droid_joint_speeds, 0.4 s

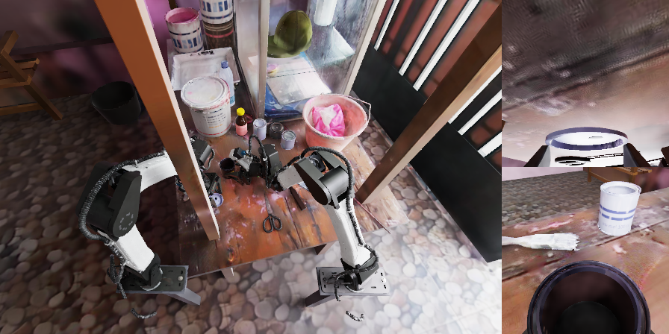R joints 35 134 68 43 -38 -15, 394 89 32, 24 92 -30, 97 -25 1, 59. L joints -22 100 61 -48 24 -99, 258 129 44, -10 -39 -92, 97 -25 0, 53. Camera -129 -5 826, 56 1 -83, 1 -100 -1

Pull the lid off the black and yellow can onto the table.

[0.00, 0.00, -0.01, 0.01, 0.00, 0.00, 0.52, -0.02, 0.02, -0.08, 0.10, -0.01, -0.02, 0.58]
